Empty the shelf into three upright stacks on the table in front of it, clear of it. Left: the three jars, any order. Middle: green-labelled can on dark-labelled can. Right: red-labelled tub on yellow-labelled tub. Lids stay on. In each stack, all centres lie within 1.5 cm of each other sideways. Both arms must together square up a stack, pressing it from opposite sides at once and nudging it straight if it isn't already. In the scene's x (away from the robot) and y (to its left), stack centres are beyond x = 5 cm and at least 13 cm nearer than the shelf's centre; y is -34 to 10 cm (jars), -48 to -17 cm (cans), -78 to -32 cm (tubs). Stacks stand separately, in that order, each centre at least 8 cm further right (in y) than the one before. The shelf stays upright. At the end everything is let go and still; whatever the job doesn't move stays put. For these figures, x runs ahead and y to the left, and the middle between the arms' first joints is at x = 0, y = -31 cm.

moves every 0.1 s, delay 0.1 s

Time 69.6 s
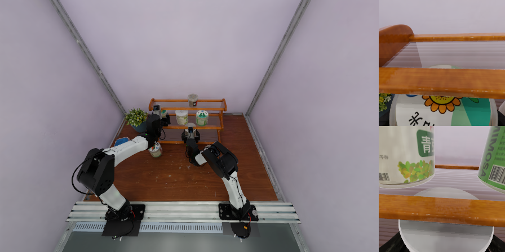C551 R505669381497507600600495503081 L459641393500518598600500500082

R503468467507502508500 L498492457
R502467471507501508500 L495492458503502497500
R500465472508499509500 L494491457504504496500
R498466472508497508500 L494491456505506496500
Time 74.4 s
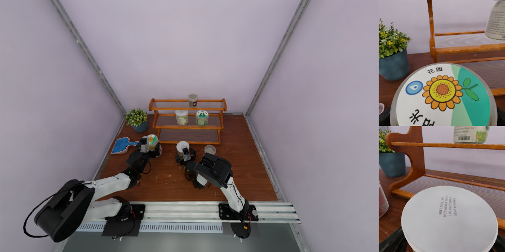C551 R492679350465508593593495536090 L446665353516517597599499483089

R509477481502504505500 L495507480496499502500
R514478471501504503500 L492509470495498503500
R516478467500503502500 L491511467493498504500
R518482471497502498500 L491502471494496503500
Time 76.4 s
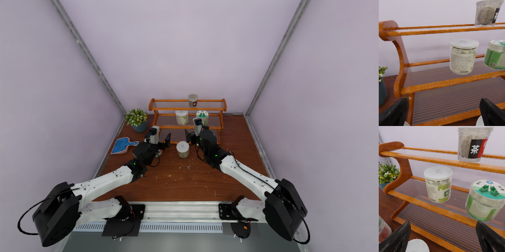C551 R510631360463524590592498538090 L468643357530508595596498471089

R511477525496500495500 L527490532506505498500
R508483516497500496500 L519490523505504498500
R508481516499500496500 L517492523505504498500
R508481516499500496500 L516494522505503498500
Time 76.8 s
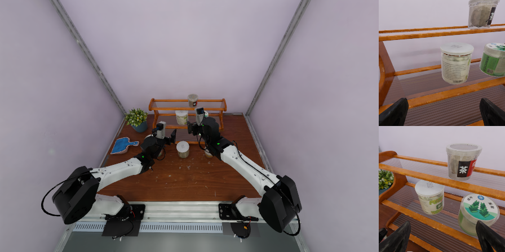C551 R513623368464528589592499538090 L476643365534506594594499466089

R509477520500501497500 L517497525504503498500
R511477519501502498500 L516500522503503499500
R508483512 L512497517503502499500
R506490511499500497500 L511495515503502499500
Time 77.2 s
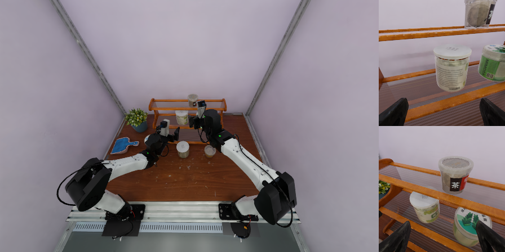C551 R515617375465528589593499537090 L481645371537504593593499463089

R505494511498500496500 L510495513503502499500
R505495512498500496500 L510497513503502499500
R506495510499500496500 L509499512503502499500
R506495509499501496500 L508499512502502499500
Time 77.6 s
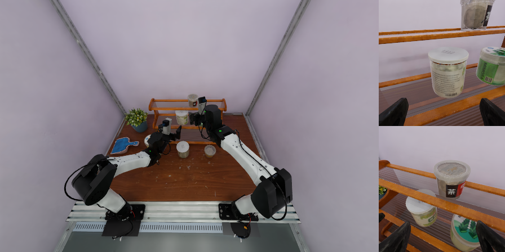C551 R515616379464532588592499538090 L483645373539502592592499461089

R506494508499501496500 L507498512
R505493509500501496500 L507497512502502499500
R505493507500500496500 L507497510
R505494505500501497500 L505499509
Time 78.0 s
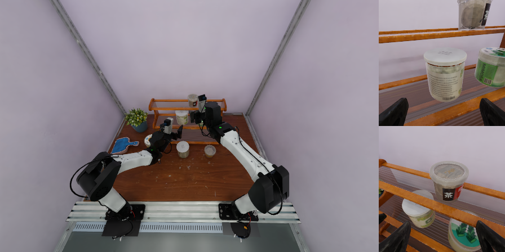C551 R516616381465534587592498538090 L485645375541501591591499459089

R504495503 L503498507
R504495501 L502497506
R504494501 L502497506
R504493501 L502497506
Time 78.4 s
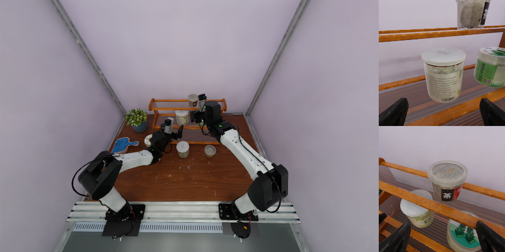C551 R516616382465535587592498538090 L486646375542501591591499458089

R503493501502501498500 L501497506
R504493502503501498500 L501497506
R504492502503501498500 L501497506
R503492502503501498500 L501498506
R504492502503501498500 L502497506
R504492502502501499500 L501498506
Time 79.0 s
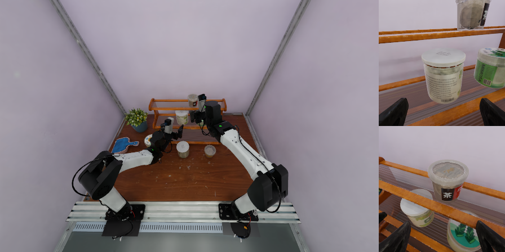C551 R516617382465536587592497539090 L486645375542500591591499458089

R504493502 L501500505
R504492502502501499500 L501501505
R504492502503501499500 L501501504
R504492502503502498500 L501500504
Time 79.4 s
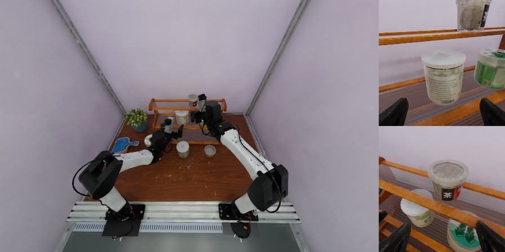C551 R516617382464536586592497539090 L486645376542500591591499458089

R504492502503502498500 L501500504
R504492502503502498500 L501500504
R504492502503502498500 L500500504
R504492502503502498500 L501500504
R504493502503502498500 L501500504
R503493501 L501500504
R503493501 L501500504
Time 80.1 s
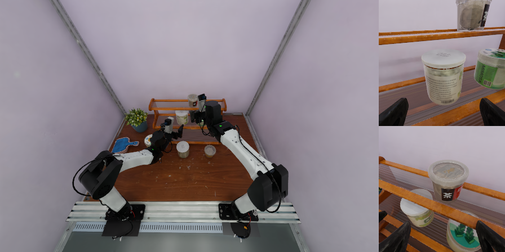C551 R516616382465536587592496539090 L486645376542500591591499458089

R503493501 L501500504
R503493501 L500500503
R502493501 L499500502
R502493501
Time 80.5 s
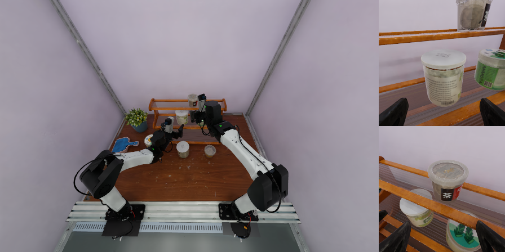C551 R516616382465535587592496539090 L486645376542500591591499458089

R502494501
R502494501
R502495501
R499493515502502500500
R496492529502504500500
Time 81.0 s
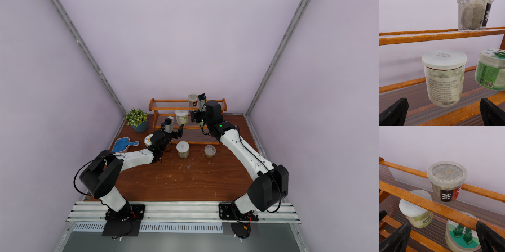C551 R516615382465535587592495539090 L486645376541500591591499459089

R496495527502503500500
R495504525
R495506521
R492501523500501500500
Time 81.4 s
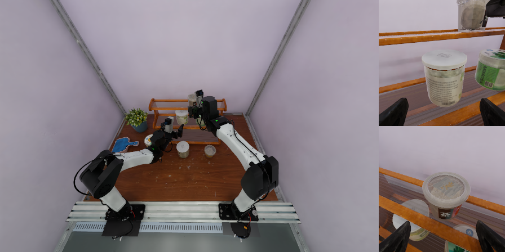C551 R513615391467534588593495537090 L486645376542500591591499458089

R495500517
R497502513
R498504511
R498504512
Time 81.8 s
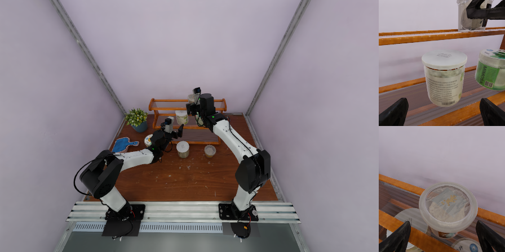C551 R511615396466533588593495537090 L486645376542500591591499458089

R499506512
R499506511
R500505510
R500504509
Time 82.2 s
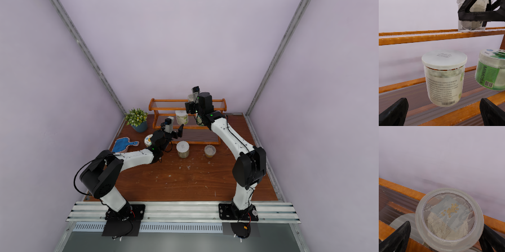C551 R509615400467533588593495537090 L486645376542500591591499458089

R500505508
R501505506
R501505504
R502504502
